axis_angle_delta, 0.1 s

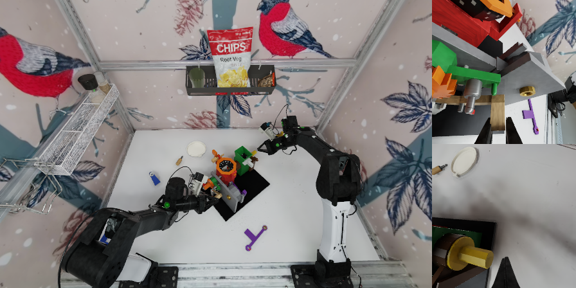R 516 -161 90, 27 66 -71, 67 -65 -36, 0. L 257 71 83, 25 -89 -37, -59 -45 67, 14. Camera -51 62 798, 65 0 -76, -1 -100 -1

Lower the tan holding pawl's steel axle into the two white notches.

right position: 0.0 0.0 0.0; rotation: 0.45 0.75 0.49 0.1
left position: 0.0 0.1 0.0; rotation: 0.10 0.03 -0.99 0.3; gripper: 0.0
